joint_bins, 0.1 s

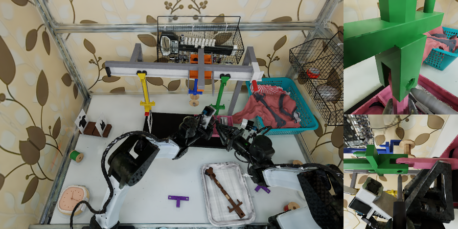R joints 17 85 23 62 -22 88, 359 -130 202, 78 63 1, 1 0 -100, 13. L joints -43 125 73 42 6 1, 434 -125 151, 65 -74 -18, -75 -66 0, 14. Camera -115 49 881, 62 2 -78, 0 -100 -2

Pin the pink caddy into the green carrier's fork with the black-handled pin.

128 128 128 128 128 128 0 128 128 128 128 128 128 0
